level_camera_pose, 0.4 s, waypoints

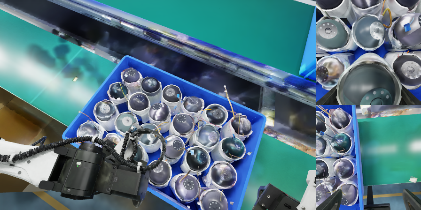R 287 465 -32, 25 89 38, 84 0 -54, 91. L -85 545 85, 21 90 37, 87 0 -49, 82. Camera 735, 0 90 43, 100 0 0
R572616242525589538584500446091 L479636271521590537587500451082

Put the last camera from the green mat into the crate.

R572616242525589539584500446091 L479640271521591535587499451066
